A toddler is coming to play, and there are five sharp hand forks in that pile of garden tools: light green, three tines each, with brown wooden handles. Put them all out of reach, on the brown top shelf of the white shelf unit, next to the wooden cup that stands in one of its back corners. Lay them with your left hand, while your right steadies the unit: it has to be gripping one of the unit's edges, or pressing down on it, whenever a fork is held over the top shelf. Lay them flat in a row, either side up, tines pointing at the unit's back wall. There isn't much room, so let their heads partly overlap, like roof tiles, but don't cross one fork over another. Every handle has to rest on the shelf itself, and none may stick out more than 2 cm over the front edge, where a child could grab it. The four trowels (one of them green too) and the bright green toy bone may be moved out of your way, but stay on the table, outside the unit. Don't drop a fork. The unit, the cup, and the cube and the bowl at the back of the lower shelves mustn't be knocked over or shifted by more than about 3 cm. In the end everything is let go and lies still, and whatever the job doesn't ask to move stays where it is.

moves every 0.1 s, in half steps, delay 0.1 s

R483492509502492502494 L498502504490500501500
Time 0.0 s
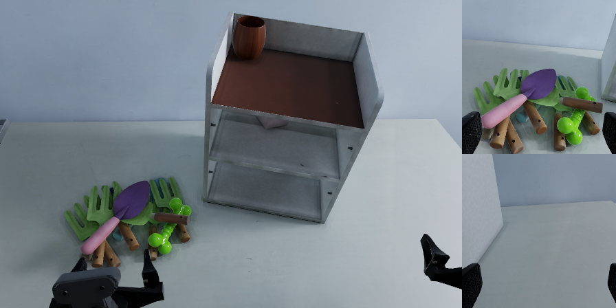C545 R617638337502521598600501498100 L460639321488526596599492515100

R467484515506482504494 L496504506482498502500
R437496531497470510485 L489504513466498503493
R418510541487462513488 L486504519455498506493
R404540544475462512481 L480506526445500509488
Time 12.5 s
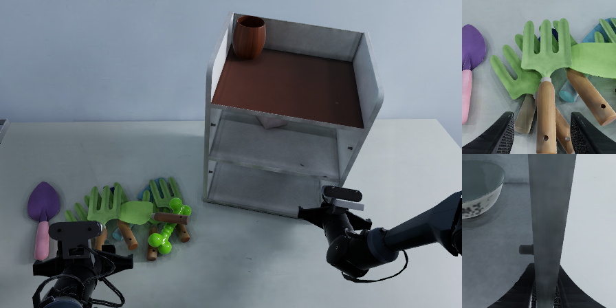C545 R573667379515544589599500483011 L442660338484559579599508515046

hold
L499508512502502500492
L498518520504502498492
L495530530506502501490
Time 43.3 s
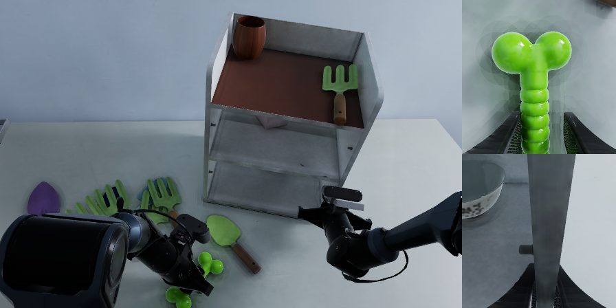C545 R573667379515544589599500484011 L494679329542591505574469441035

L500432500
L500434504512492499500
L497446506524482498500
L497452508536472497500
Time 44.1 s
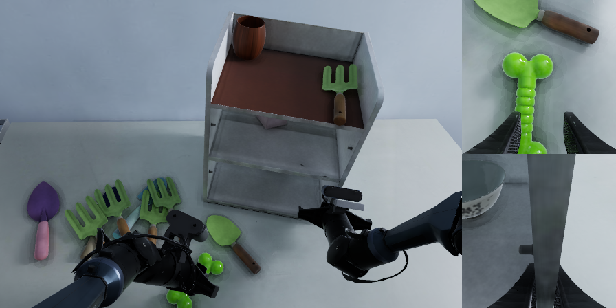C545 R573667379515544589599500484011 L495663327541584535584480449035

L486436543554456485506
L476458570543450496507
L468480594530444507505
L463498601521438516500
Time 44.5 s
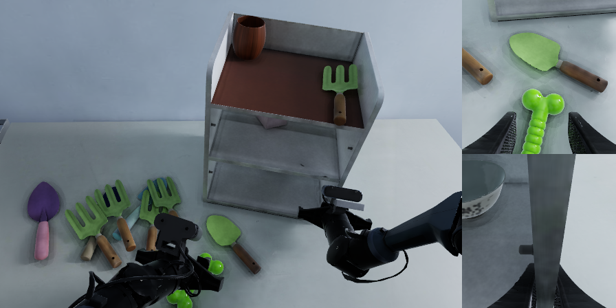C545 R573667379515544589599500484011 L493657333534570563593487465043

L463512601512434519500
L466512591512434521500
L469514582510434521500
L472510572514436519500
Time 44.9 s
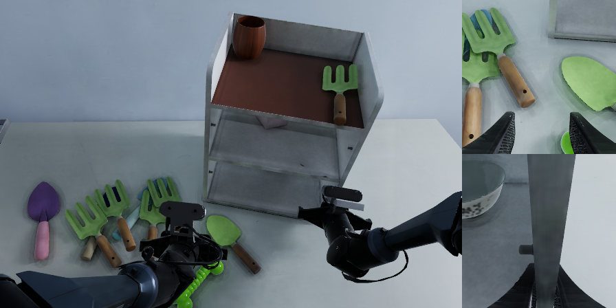C545 R573667379515544589599500484011 L489662347501570572600501497045

L474510566517438517500
L479506554517446515500
L484502545517454513500
L487498533515466509500
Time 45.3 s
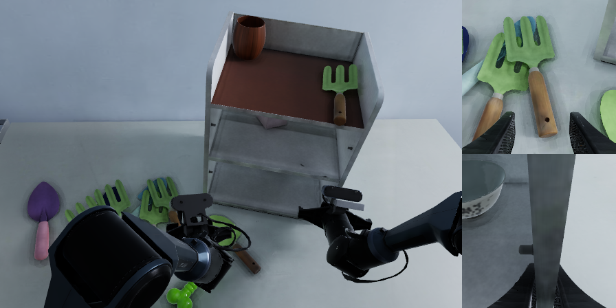C545 R573667379515544589599500484011 L485667356470564571595513528045

L492496525513474507500
L496490518512484503500
L499488514510490501500
L501486512508494499500
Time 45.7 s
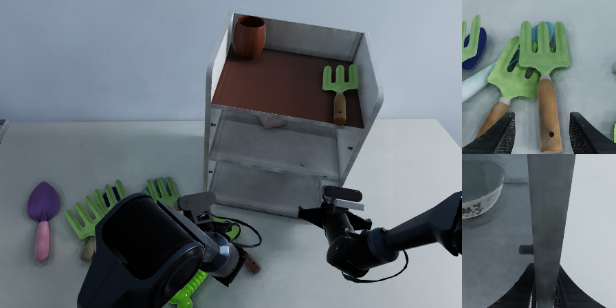C545 R573667379515544589599500484011 L484668359458560568590517540045

L501486510506496497500
L501486510506496497500
L503486510506498499500
L501488510506498499500
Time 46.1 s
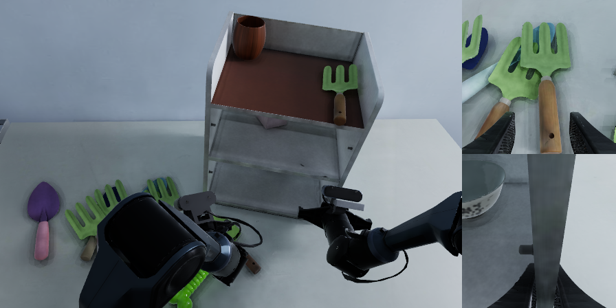C545 R573667379515544589599500484011 L484668359458559568590516541045

L499490506
L500494504
L500496502
L500496502
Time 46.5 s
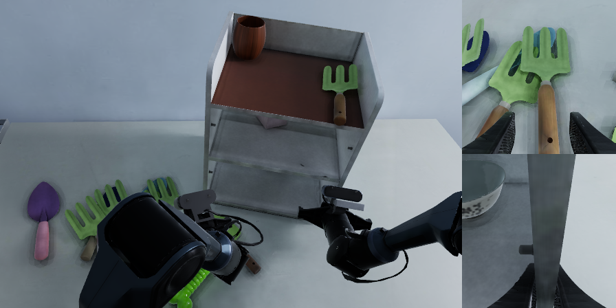C545 R573667379515544589599500484011 L484667360457558569589515543045

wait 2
L495512512502500500491
L490524521502500502491
L488540525500498502492
L486550525
L488550519
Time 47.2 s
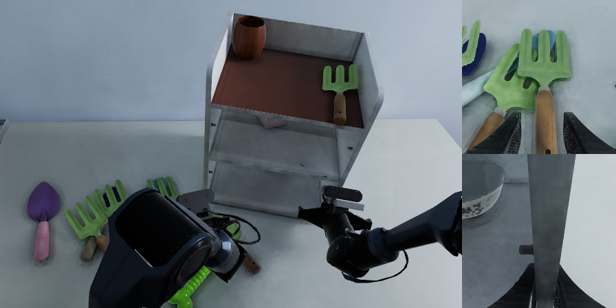C545 R573667379515544589599500484011 L483670363456557570589515544034

L491550515496500502500
L495544510
L497540506
L498534504
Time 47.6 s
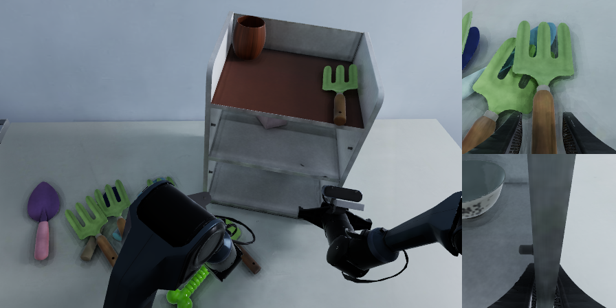C545 R573667379515544589599500484011 L481676366455556569588516544033

L498528502
L500520500498500498468
L500516498496500498468
L498514496496500500483
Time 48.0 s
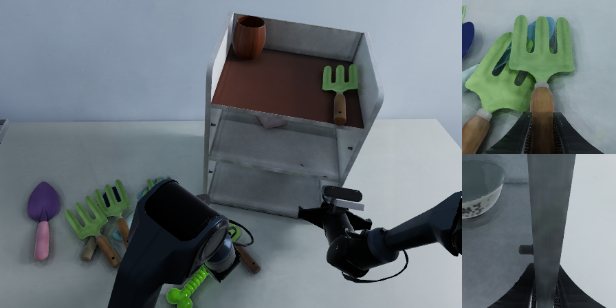C545 R573667379515544589599500484011 L481678366455556570588516544017

L498514496496500500485
L498514496496500500485
L498514496496500500485
L499502494
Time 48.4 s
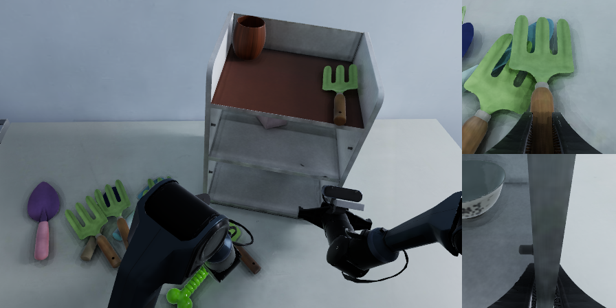C545 R573667379515544589599500484011 L481678367456556570588515544016

L499488494
L499466492
L501446490
L501430486498500500500
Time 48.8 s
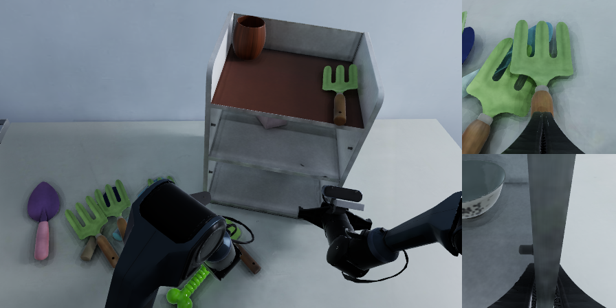C545 R573667379515544589599500484011 L481676366456556570589516543000

L503418486502502500500
L505428488
L500500500500500500500
L500500500
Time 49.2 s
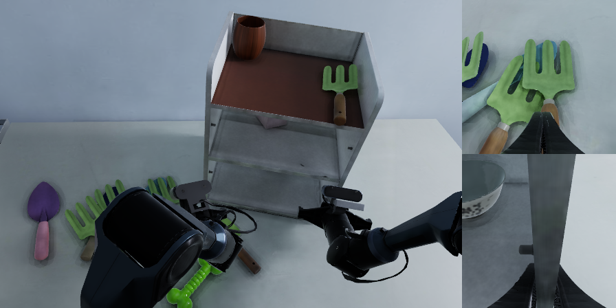C545 R573667379515544589599500484011 L481666365456557569589516543000

hold
L502486500
L502486500
L502486500502500498533
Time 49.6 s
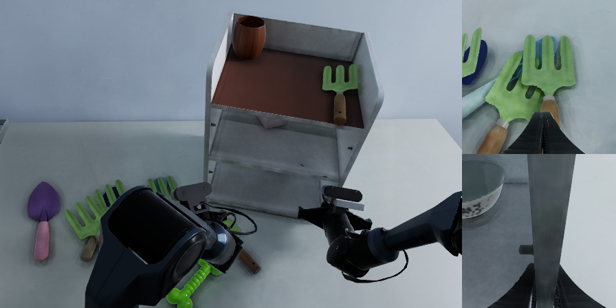C545 R573667379515544589599500484011 L481668365456557569589517543000

L502486500504500498533
L502500502504500494522
L498518504505500492500
L497536506505500490500
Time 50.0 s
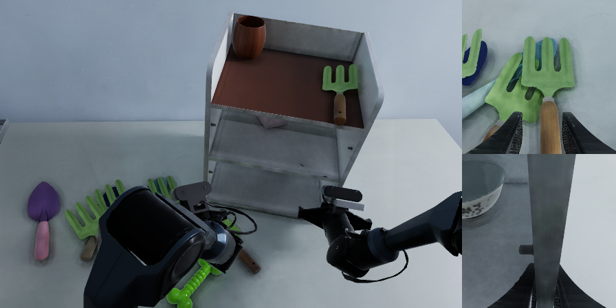C545 R573667379515544589599500484011 L481667366457557570589513544033

L496554504505500490500
L496556502503500492500
L498550500
L498536500
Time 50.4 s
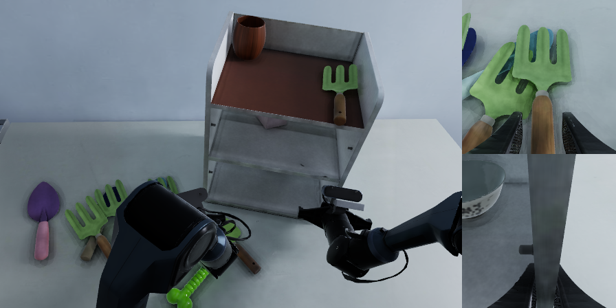C545 R573667379515544589599500484011 L481674367459557571589508544033

L498528498
L496518498
L494510496
L494506497
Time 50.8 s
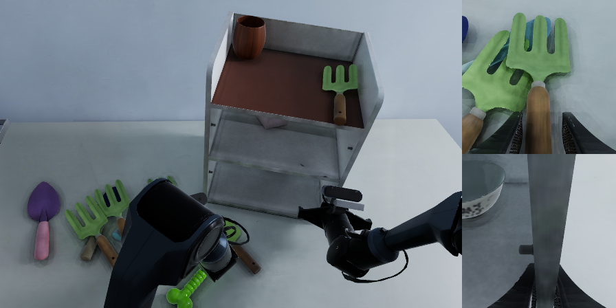C545 R573667379515544589599500484011 L482678367460558571589507544033

L494506496
L494506496
L494506496
L494504497
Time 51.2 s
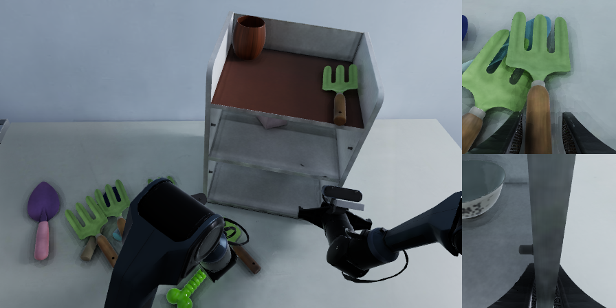C545 R573667379515544589599500484011 L481678367460558571589507544033

L496502498
L496500500
hold
hold
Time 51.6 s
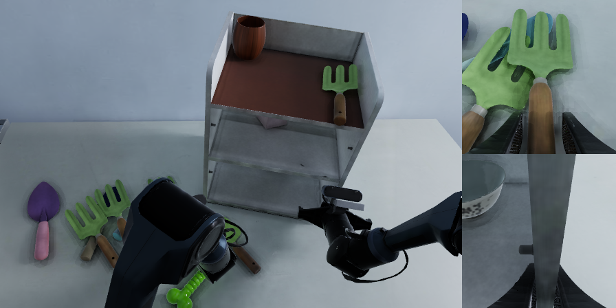C545 R573667379515544589599500484011 L481679366460558571590508544033

hold
L498502500
L498504500
L498508498498500502500
L498508500
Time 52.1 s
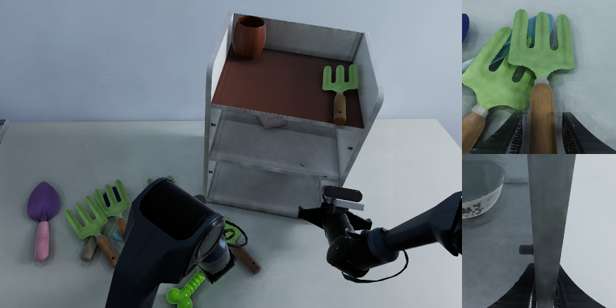C545 R573667379515544589599500484011 L481679366460558571589509544033

L498506500
hold
hold
hold
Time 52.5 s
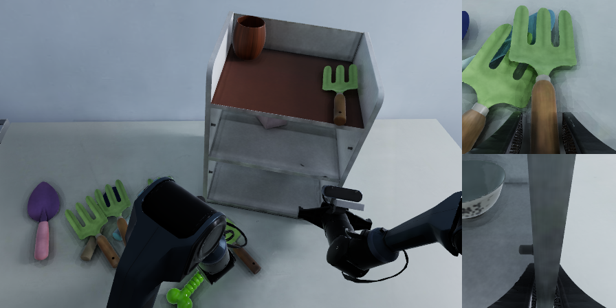C545 R573667379515544589599500484011 L480680366459558570589510544033

hold
L500500500500500500496
L500502500
L500502500500500500469
L500502500500500500471
L500500500500500500481
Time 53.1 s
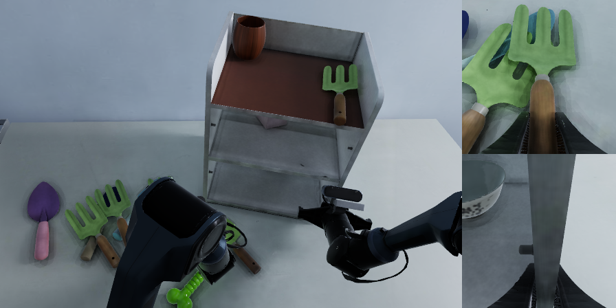C545 R573667379515544589599500484011 L480680366459558570589510544021

L500500500500500500481
L500500500500500500481
L500488500
L500476500
L502454498
L503434494
L507424489
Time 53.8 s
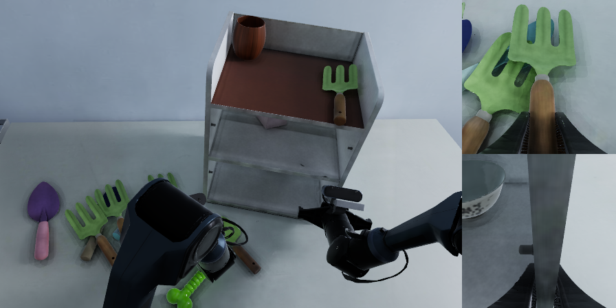C545 R573667379515544589599500484011 L480676366459557571590510543021

L510418483
L515432483
L517444487
L516466495
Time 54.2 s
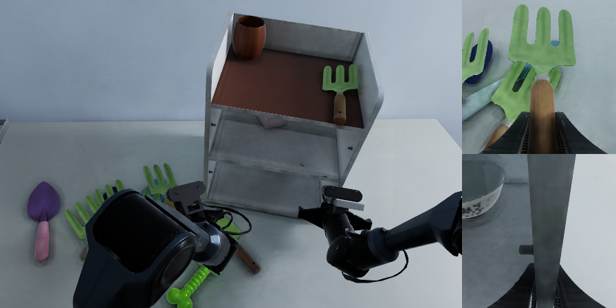C545 R573667379515544589599500484011 L480665364458558570589511545021

L514478501
L512484503
L512486505
L514486505
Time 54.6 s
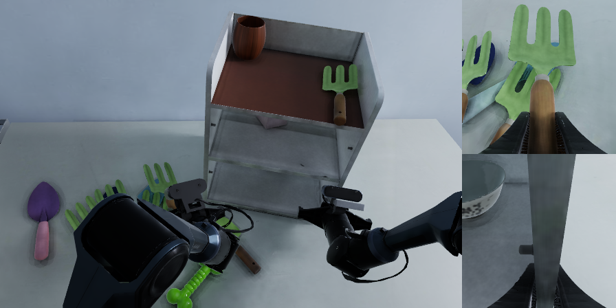C545 R573667379515544589599500484011 L480663363458558569589512544021

L514486505
L510488503
L506494501
L504498500
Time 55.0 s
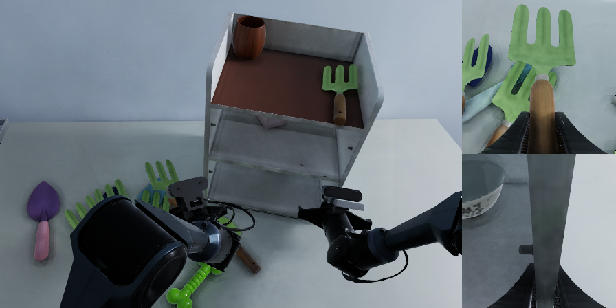C545 R573667379515544589599500484011 L481661363459558570589510544021

hold
hold
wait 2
L501488490502508496490
L500474480505516492490
